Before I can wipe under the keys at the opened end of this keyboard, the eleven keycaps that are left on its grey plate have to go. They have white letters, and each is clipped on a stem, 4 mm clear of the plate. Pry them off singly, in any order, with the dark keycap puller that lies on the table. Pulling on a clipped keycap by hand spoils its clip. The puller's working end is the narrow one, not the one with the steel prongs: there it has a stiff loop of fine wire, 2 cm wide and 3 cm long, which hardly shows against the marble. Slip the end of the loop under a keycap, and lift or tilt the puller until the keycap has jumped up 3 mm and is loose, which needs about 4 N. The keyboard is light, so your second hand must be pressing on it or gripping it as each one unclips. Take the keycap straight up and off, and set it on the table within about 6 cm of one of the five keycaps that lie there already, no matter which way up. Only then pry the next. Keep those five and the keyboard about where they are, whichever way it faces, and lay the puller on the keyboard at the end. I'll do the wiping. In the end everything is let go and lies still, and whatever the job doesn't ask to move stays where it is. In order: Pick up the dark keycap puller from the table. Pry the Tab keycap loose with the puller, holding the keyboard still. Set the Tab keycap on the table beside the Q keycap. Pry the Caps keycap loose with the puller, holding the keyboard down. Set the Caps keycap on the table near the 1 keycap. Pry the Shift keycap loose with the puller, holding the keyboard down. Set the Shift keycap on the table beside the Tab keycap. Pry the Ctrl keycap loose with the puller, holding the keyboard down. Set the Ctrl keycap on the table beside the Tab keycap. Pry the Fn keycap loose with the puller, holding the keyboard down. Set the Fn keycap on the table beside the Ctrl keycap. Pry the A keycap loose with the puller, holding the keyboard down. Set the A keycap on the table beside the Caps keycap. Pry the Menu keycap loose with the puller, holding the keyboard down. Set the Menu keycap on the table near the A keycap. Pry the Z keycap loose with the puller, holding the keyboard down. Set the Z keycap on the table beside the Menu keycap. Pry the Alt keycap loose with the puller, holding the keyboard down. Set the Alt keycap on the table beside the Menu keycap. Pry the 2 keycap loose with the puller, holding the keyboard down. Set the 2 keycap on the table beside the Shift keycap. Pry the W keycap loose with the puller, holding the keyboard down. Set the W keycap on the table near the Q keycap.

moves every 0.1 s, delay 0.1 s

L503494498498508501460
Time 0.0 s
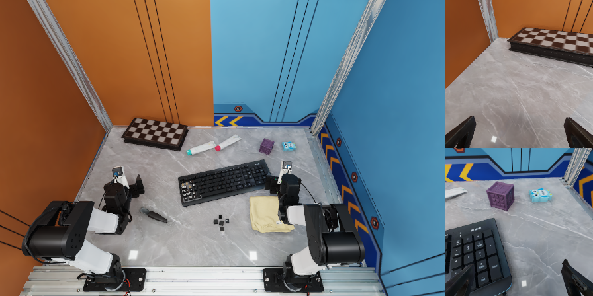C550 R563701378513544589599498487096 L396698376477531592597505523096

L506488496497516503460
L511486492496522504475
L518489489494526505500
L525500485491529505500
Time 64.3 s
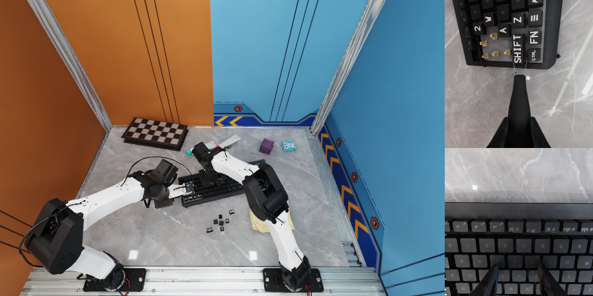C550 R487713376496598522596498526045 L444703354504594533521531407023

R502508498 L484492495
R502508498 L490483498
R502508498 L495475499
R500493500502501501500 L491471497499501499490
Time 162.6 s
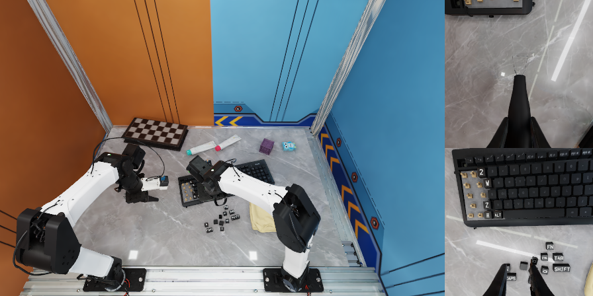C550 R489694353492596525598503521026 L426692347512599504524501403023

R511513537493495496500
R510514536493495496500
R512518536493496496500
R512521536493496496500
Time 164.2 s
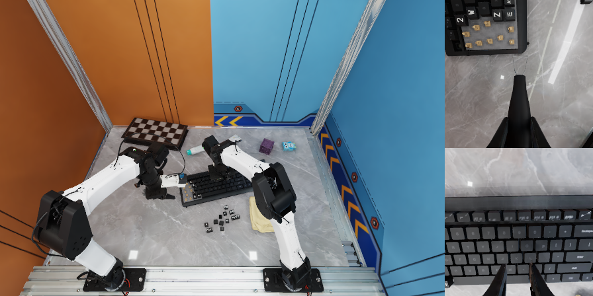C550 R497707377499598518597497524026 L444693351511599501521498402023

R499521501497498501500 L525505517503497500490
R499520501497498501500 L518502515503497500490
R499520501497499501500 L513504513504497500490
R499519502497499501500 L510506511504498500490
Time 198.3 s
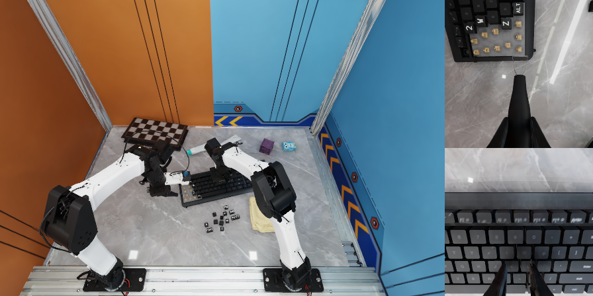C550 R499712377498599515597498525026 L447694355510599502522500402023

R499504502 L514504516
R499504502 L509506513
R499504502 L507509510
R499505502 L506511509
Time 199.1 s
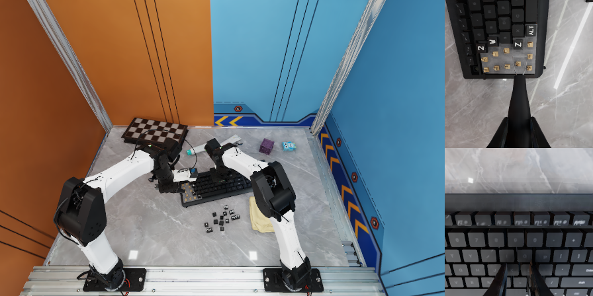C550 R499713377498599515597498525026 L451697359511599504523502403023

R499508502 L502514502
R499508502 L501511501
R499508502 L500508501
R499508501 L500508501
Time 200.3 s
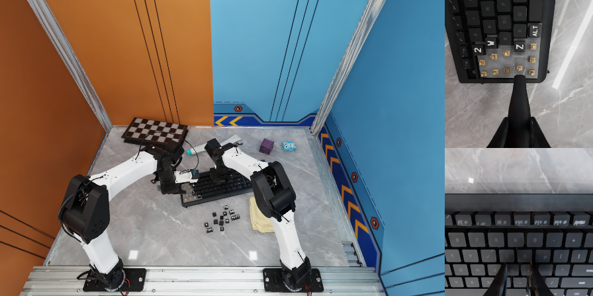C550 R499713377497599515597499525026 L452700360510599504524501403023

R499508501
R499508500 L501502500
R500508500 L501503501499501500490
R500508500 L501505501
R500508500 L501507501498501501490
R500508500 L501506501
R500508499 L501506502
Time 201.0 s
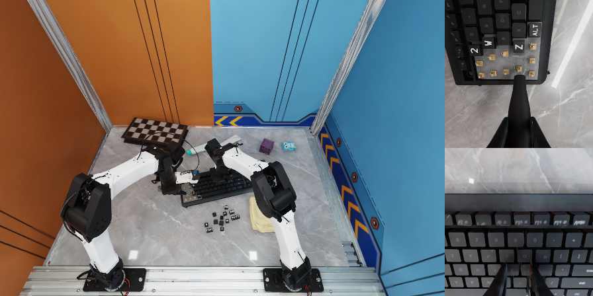C550 R499713377497599516597499525026 L452703359509600502524500403023

R500508500 L501504502
R500508500 L501504502499501500490
R500508500 L502503501
R500508500 L502502501
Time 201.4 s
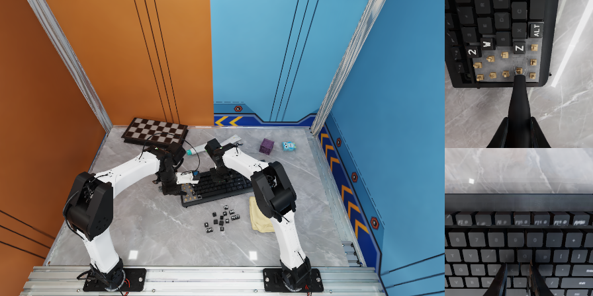C550 R499713377497599516597499525026 L452704360509600502524499403023

R500508500 L504501502500501499490
R500508500 L505501502501502499490
R500508499 L506501502
R500508499 L506501502
R500508500 L504501504495502498490
R500508500 L502501507489501496490
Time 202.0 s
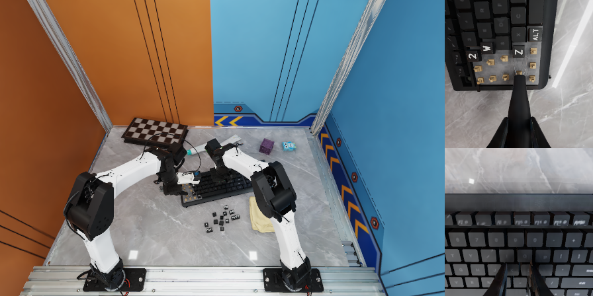C550 R499713377497599516597499525026 L453704360509600502523500403023

R500508500 L502501510482501495490
R500508500 L501502508478501493490
R500508500 L501503508478501492490
R500508499 L501504508478502491490
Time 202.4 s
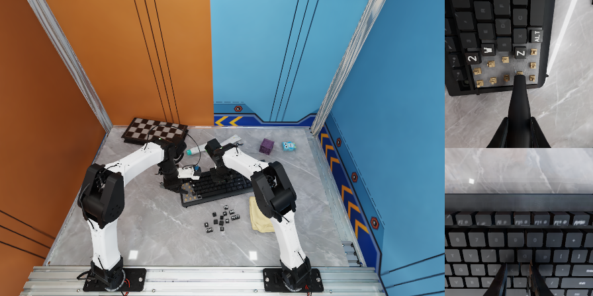C550 R499713377497599516597499525026 L453703363512598482523480405023

R500508500 L495503504485502493490
R500508500 L489502499491502495490
R500508500 L488499496497501497490
R500508500 L488495496498502498490
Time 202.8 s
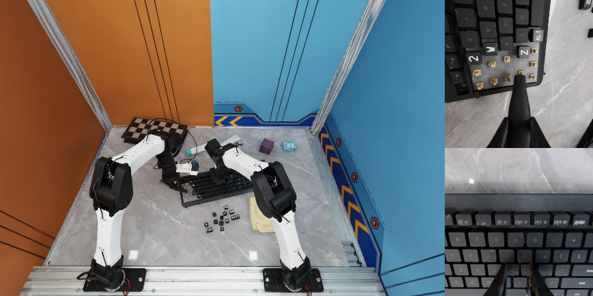C550 R499713377497599516597499525026 L452704364518594471522467408023

R500508500 L491484495501502500490
R500508500 L495474494504502502490
R499493502503500502500 L488468488508501503490
R497478504506500504500 L481464483510500503490
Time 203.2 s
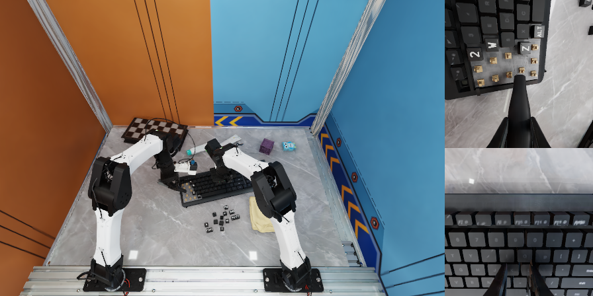C550 R499713377497599516597499525026 L450702364517595473522469407023

R496464506509500506500 L476464479512500503490
R496461507509500506500 L481471486511500502490
R486459503508500506500 L477481485512500502490
R476463497505500504500 L471489481513499502490
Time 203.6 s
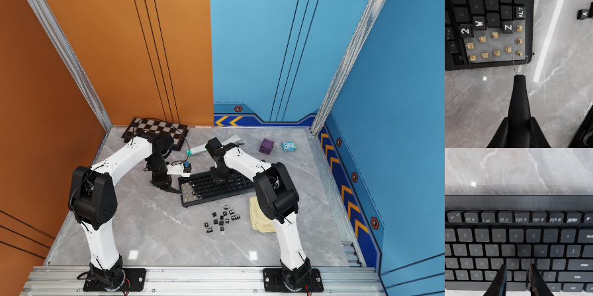C550 R498708377494598520597500525026 L444694358514597482522479405023

R469467491503500502500 L464490475514499503490
R460473486501501501500 L465488479517500502490
R457484480 L469488484518501502490
R462496480497503498500 L473493487515501502490
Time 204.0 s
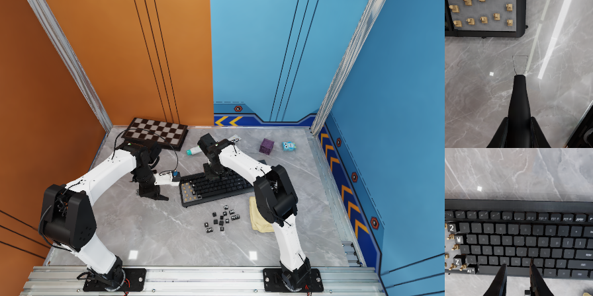C550 R487700375491597522596503528026 L433693347511599494525491404023

R466505479496504496500 L483495494511502501490
R469506483497504496500 L491495501507502500490
R472504485498504497500 L497495505505502500490
R478501487499504498500 L498495504504502500490
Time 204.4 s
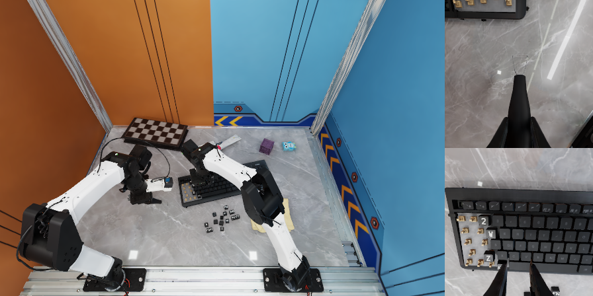C550 R476704368494598517596501528026 L430693346510600500525498403023

R484502491500504498500 L498495502503502500490
R488503494501504498500 L498495501503502499490
R490504497501503499500 L498495501
R490504498 L499496500
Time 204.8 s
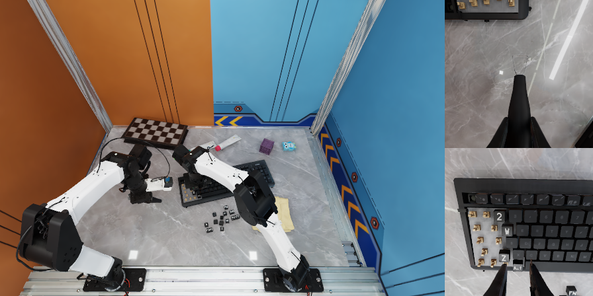C550 R472707366496599515596500527026 L429692346510600502524500403023

R490502499 L500498500
R489501499502502500500
R488501499
R487501500
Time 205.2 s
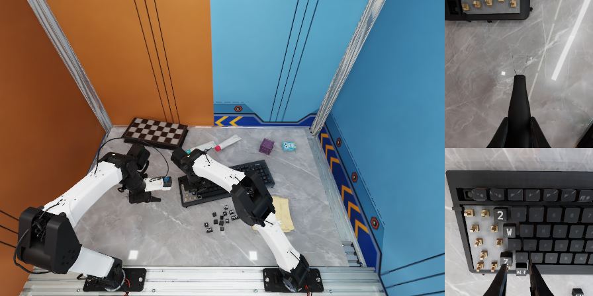C550 R471709364497599513597499526026 L429692346510599504523501403023

R490499500
R491497502503502501500
R492495504503502501500
R492494504503501501500
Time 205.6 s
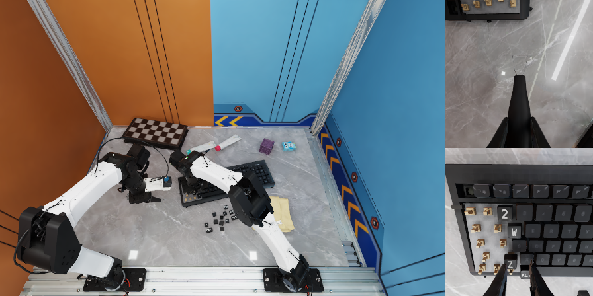C550 R470711364498599513597499526026 L429692346510599504523501403023

R493494503503501501500
R494494502503501501500
R495495501
R496496501
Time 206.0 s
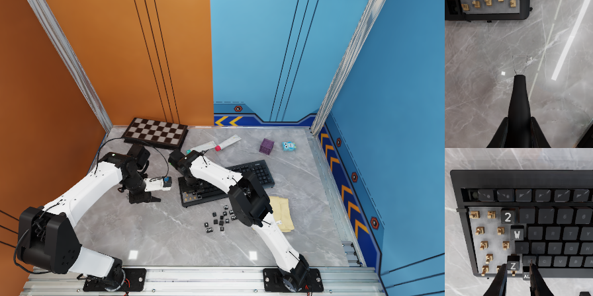C550 R469710364498599514597499525026 L429692346510599503523501403023

R498497502
R499498502
R500499502
hold
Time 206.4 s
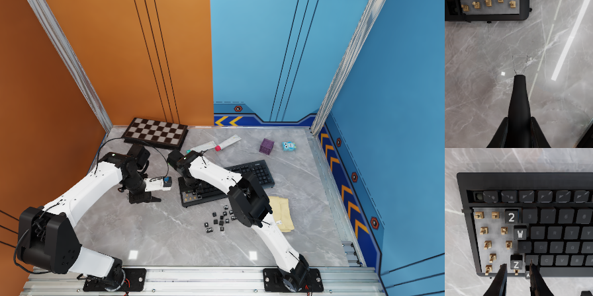C550 R468709364497599516597499525026 L429692346510599503523501403023

hold
hold
R500503500
R499506499499500499500
R499506498
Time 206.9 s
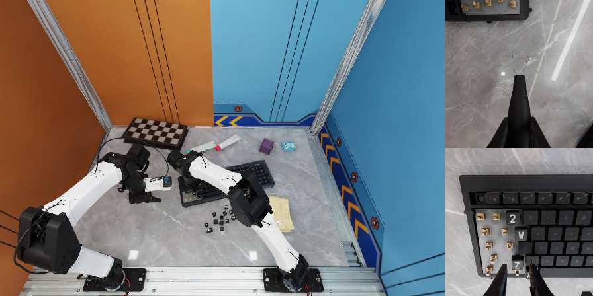C550 R468709365497599516597499525026 L429692346510599503523501403023

R500508498
R500509497
R500509498
R500510498498499498500
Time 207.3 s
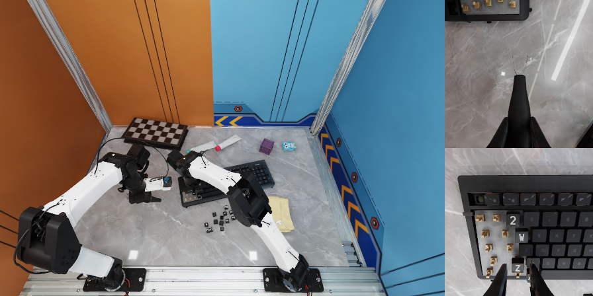C550 R468710365497599516597499525026 L429692346510599503523501403023

R501510497
R501509497
R501505497
R501503497
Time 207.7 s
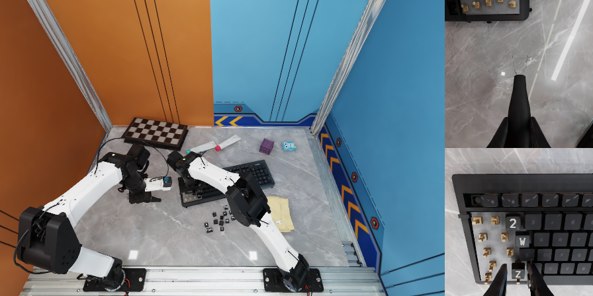C550 R468712365498599515597498525026 L429692346510599503523501403023

R501503497
R501503497
R501503497
R501503497
R501501497
R500500498
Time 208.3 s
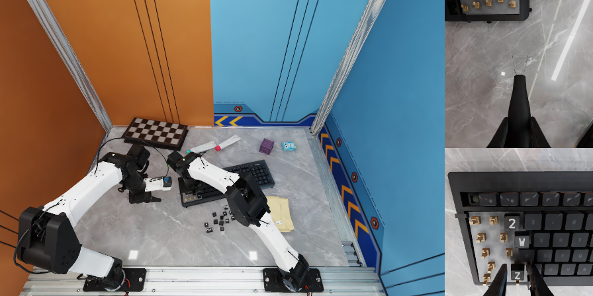C550 R468713365499599514597498525026 L429692346510599503523501403023

hold
hold
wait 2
R499498500500500501495
R499496500501500501495
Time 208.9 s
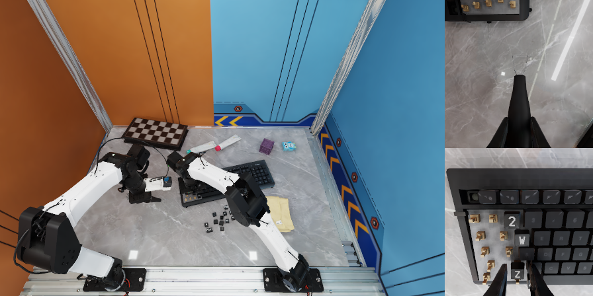C550 R468713364499599514597497525024 L429692346510599503523501403023

R499496500501500501494
R499496500501500501494
R499493501501500502494
R499490501502500502494
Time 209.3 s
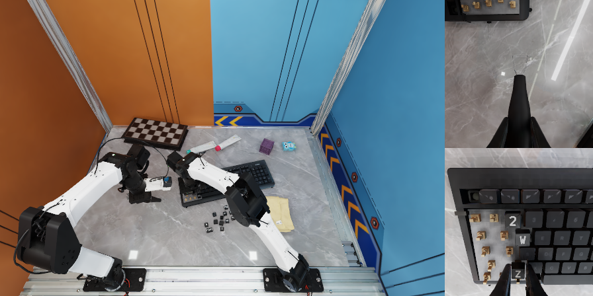C550 R468713364499599514597497525016 L429692346510599503523501403023

R499483501502500503494
R499476502503500504495
R499470502504500505495
R499463502505500506507
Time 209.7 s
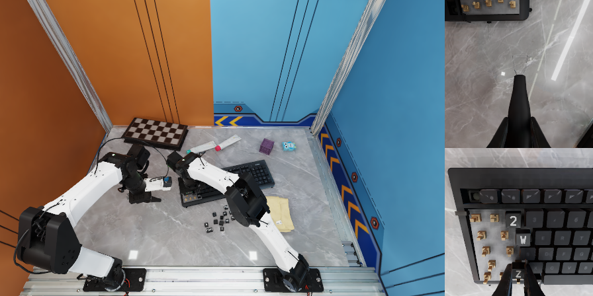C550 R468712364499599514597498525015 L429692346510599503523501403023

R499465502505500506500
R499470502504500505500
R500478501503500504500
R500485500502500502500
